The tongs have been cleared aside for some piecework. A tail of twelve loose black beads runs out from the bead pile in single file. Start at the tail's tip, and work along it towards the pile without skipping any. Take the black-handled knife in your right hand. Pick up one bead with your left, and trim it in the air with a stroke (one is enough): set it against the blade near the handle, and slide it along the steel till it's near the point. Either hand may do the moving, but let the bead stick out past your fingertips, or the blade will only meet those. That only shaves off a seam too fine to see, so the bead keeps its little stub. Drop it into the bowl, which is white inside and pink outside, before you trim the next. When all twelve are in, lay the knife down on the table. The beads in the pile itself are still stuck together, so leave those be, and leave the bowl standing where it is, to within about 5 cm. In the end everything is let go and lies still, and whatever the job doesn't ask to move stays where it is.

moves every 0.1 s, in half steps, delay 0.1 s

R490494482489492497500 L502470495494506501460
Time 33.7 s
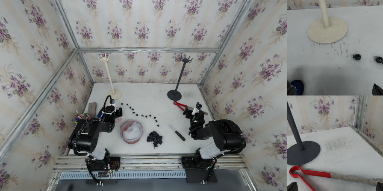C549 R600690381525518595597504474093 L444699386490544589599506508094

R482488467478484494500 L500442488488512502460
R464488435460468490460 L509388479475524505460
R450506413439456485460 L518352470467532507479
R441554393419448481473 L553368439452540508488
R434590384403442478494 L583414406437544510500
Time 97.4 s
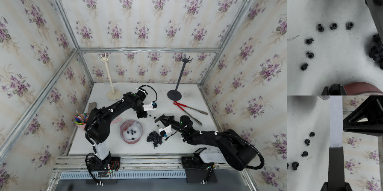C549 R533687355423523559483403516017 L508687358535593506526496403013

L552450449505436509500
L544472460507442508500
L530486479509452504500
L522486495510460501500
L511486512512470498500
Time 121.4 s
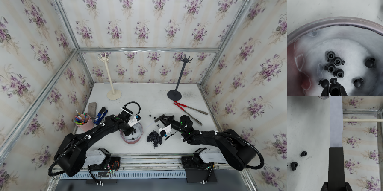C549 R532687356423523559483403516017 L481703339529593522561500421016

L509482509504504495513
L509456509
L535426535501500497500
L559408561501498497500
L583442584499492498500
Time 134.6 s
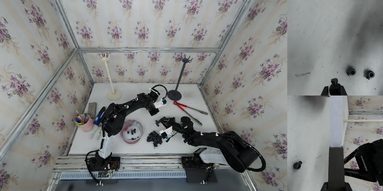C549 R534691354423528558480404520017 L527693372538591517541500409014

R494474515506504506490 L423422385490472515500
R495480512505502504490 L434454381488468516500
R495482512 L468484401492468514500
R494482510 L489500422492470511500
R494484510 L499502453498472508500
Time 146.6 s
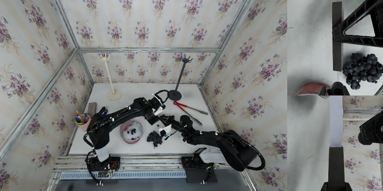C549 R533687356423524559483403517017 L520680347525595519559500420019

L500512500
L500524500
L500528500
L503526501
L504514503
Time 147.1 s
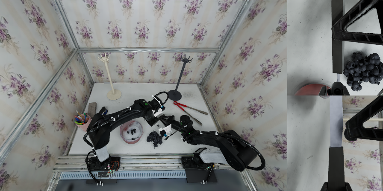C549 R533688356424525560482403518017 L519685346524595518559500420019

L502510499
R498494501 L489506492
R498492501 L481504486
R498492501 L469506476
R498492501 L459506470
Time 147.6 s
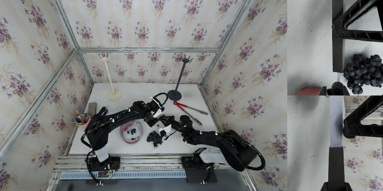C549 R533688356424526559482403519017 L518685346527594520559500420019

R499492503 L454508466
R499494503 L451510465497500506490
R499496503 L451514465497500506490
L450516464497500506490
L449516462497500506490
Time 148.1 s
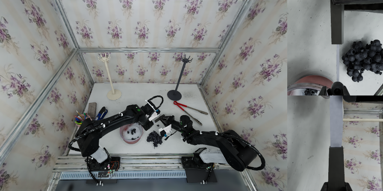C549 R533688356423525559482403517017 L511685340528594521559500420019

L449512462497500506490
L431504479497500504490
L413498495498500501490
R502508499 L412530519503502496490
R504510498 L423566534503504494490
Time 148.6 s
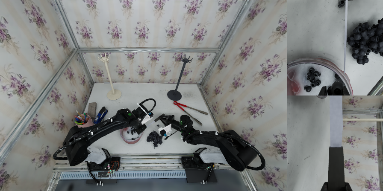C549 R532686356423523560484403516017 L496686337527593523563501422019

R503510496 L454594525502510495490
R501510497 L483590523504512491490
R501510497 L508558523508514486490
R503510496 L514540525508512486490
R528510514496510497490 L517518523508508489521
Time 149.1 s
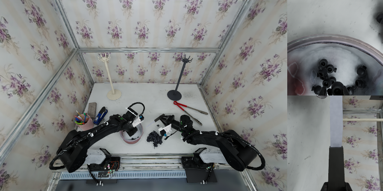C549 R532686356423523559483403516017 L487703339528593523562501421019

R556508531499520498490 L515510515505508493521
R597504552499534498490 L517474511502506495516
R623502562502544499490 L517446506498506496500
R638502559502548499490 L543406513496516497500
R641506553501548497490 L570380519498528496500
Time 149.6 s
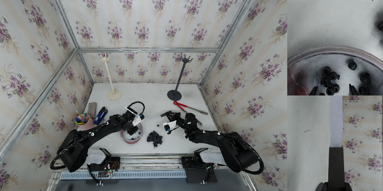C549 R548687366437524574487403520017 L489699342531592526561502421038

R639504545501546497490 L604410523495556498500
R636502539501544497490 L622458518490580503500
R617502529501538497490 L626524513489596509500
R599502523501532497490 L625556511489606506500
R569502517501522497490 L616582507492608502500
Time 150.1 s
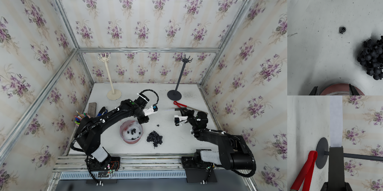C549 R579687376468525591496403524017 L513687351539592511523502403038

R551498513503516496490 L610596510494608497500
R528492510505508497490 L593594503496598493500
R513488507505504497490 L581586501496590493500
R506488506505500497490 L553572493496566493500
R503486505507500496490 L535564490496544493500
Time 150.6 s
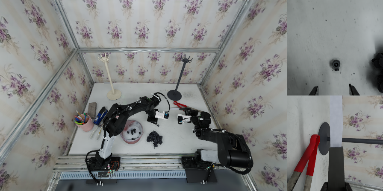C549 R584689377474526593497404527017 L530705356538592491474501403038

R503486505507500496490 L514554483493526495500
R502488504505500497490 L510548485493516495500
R502488504505500497490 L506548485491512496500
R502490504 L504550482489508497500
R502492504 L502542483489508497500
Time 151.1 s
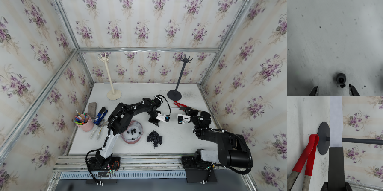C549 R585688378474526593497403526017 L532711357538592488462503408038

R501494502 L503534485490506499500
L503526485490506499500
L503524485488506500500
L502524483488506500500
L502524483488506500500
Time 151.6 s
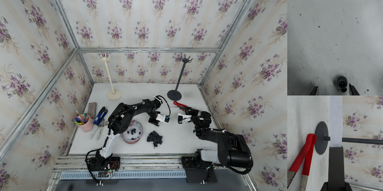C549 R585687378474524594496403524017 L533713357539591488461504408038

L501520486490504499500
L500510488493504499500
L501502493
L498500496
hold
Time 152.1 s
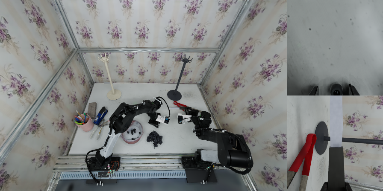C549 R585687378474524594496403524017 L533716355539591483459500409038

hold
hold
hold
hold
L502498504
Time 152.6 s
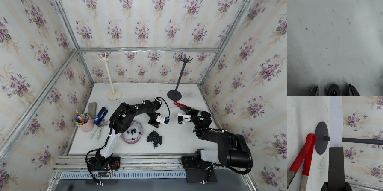C549 R585687378474524594496403524017 L532716354538591481459499409038

L502498504
L502498504502500499472
L502498504502500499472
L501498502502500499484
hold
hold
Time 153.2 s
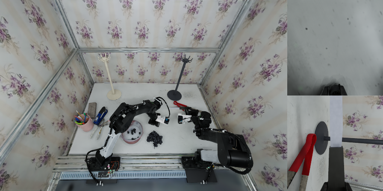C549 R585687378474524594496403524017 L533716354538591481459499409014

hold
L501472502
L501446502
L501400502
L500360500
R468500492500490500490 L491334491500496500500
R438500484500480500490 L479324479501492502500
R394502469500464500490 L466358466497464506500
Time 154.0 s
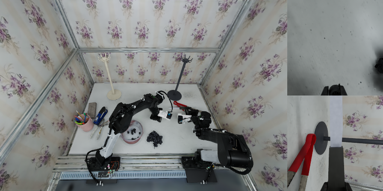C549 R582686378471523593495403523017 L535695357540590484459502409014

R366508455497454499490 L457398460493438513500
R354518441494448501490 L452434458493418516500
R352524431493448499490 L455452463493408516500
R360528424490448499490 L455466477496402514500
R365526421490450499490 L460470490501398511500
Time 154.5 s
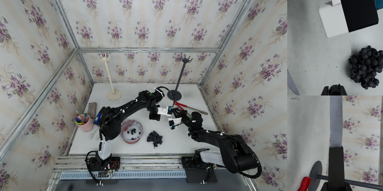C549 R555684370444521581489402517017 L529681348538592494492496400014

R390526428492458498490 L461482499505402509500
R408524437492464498490 L463490504507408508500
R439524456492476498490 L467498511506420506500
R456518470493482499490 L469502515506432503500
R475512484496490500490 L475500516508446502500
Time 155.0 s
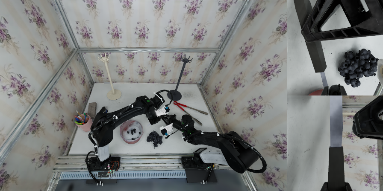C549 R535686358425523562483403516017 L523681345529595509540497408014

R486510492496494500490 L479496512509458500500
R493506495 L488486511510472497500
R494506497 L490484510511480496500
R494506497 L492482511511486496500
R495506496 L493484508510490497500
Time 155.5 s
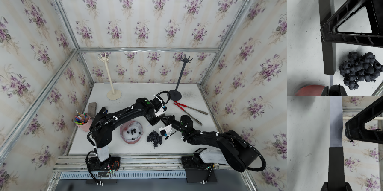C549 R533687357424524561482403516017 L521683346524596514556498417014

R495506496 L493484508510492497500
R496504497 L492484507510494497500
R496504497 L494484506508494498500
L497490504506496499500
L500496504
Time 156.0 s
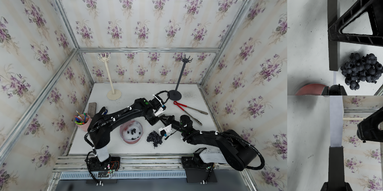C549 R533688356423525559482403518017 L520681346525595519559500419014

hold
hold
hold
hold
R500500500500500500506 L501512502497502499495
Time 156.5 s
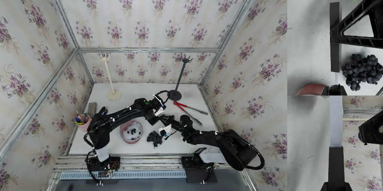C549 R533687356423524559483403517017 L520681347525595520559501420014

L502524504497502499506
L503532501
L503534501
L503524501
L503518501
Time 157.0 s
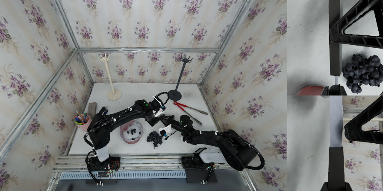C549 R533687356423524559483403517017 L520684346525595519559501420013

L492514493
L483512486
R500494500 L469510476
R501492502 L460510469
R502494504 L453510464496502505500
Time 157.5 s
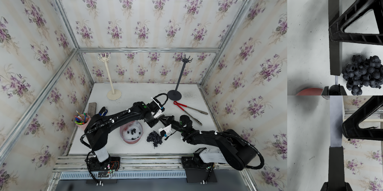C549 R532688356423525558482403518017 L519685345528594521559500419013

R502494504 L449512462494502506500
R502494504 L447516461494502506500
R504496503 L447518461494502506500
R505498504 L448516460494502506500
R504498503 L449512462494502506500
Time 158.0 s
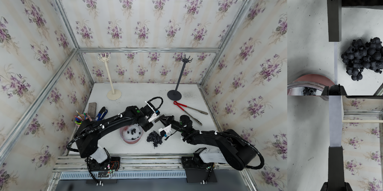C549 R532688355422525558482403517018 L510686339528594521559500419013

L429504471497502504500
L411498479498502501500
L408530498501502497500
R502506499 L419564510503504494500
R502508499 L448592510502508495500
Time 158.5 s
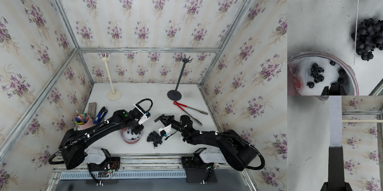C549 R532687356422523558483403516018 L494688336527593523563501422013

R502508499 L476590511504512491500
R502506499 L504556516508512486500
R502506499 L513534520510510485500
R500506500 L518510520508510486519
R500506500 L517500514506508490519
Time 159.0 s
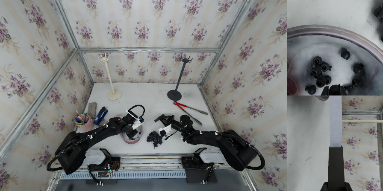C549 R532687356422523558483403516018 L487704336528593524561501421019

R500506500 L513474507501508493513
R500504500 L508454502500506496500
R511502494489512497500 L503410496498506496500
R522498490479524495500 L499376494500504496500
R540492482459546493500 L483372477
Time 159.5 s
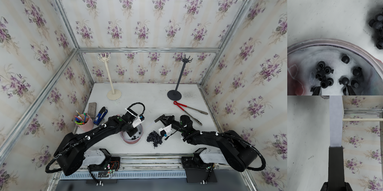C549 R534686355425526561483404520018 L489693339532591527561502421031

R553498476441562489500 L467392461492504502500
R568518474423576485500 L456428449488504507500
R586546473411586480500 L455446447486506508500
R599572468404592475500 L464464456488506507500
R604578461405592472500 L472470465489506506500
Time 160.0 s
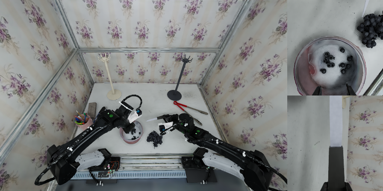C549 R539678352447546572494414551018 L484676334533590528561503421031

R610578451408590487500 L485482476492506502500
R613576444414588502500 L492490486494504501500
R613580436417588516500 L498494492495504498500
R607578437420586526500 L502492495496504497500
R590576435424582535500 L503492496496504497500
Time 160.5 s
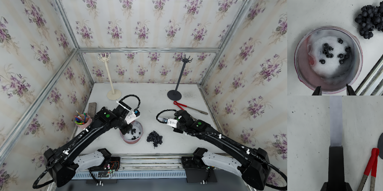C549 R557688346484581557530449581018 L481674331531592525561502421031

R574576432426578541500 L504492495497506499500
R555582433433568539500 L504492498
R538592433437558535500 L504496498
R517598443453534526500
R500600454469516519500
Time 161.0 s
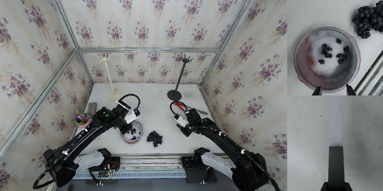C549 R574701339488595530575488565017 L481672331532592524559501419031

R490582469484504513500
R485562485494500510500
R486542499500498509500
R487536501499498507500
R489526497498498505500
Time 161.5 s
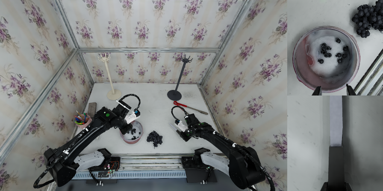C549 R575714335486596523579497561017 L482673330532592523559500419031

R490518494497498506500
R491512491496498505533
R492512486494498506533
R493514483493498504520
R493514483493498504500
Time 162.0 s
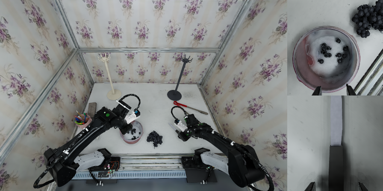C549 R574715336485596525579497561049 L482673330532592523559500419031

R494512485493498504500
R496508489
R496478493
R500450496
R500410496
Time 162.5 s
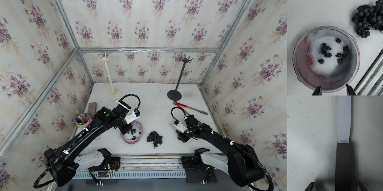C549 R573715333483596521579501562049 L482673330532592523559500419031

R499382498
R503388489
R507408476493500495500
R509440467488500495500
R509456470490500494500
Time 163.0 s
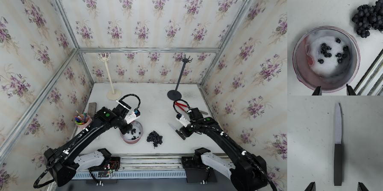C549 R572696336481595525578499562049 L482673330532592523559500419031

R508472477493500495500
R506482485
R507486492
R504486495
R504486498
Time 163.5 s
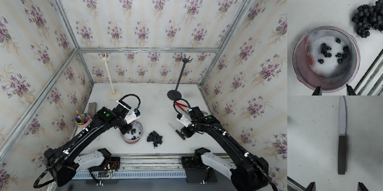C549 R573694333482596520578501562049 L482673330532592523559500419031

R504486500
R504486503
R505492502
R504496500
hold
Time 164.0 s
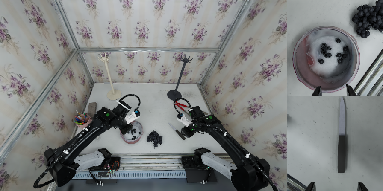C549 R573692333483596521578501562049 L482673330532592523559500419031

hold
hold
hold
hold
hold
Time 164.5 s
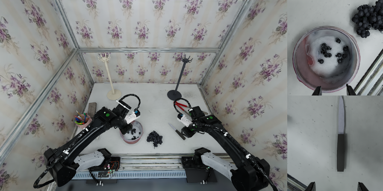C549 R573692333483596521578500562049 L482673330532592523559500419031

hold
hold
hold
hold
hold
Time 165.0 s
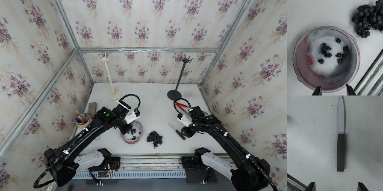C549 R573692333483596521578500562049 L482673330532592523559500419031

hold
hold
hold
hold
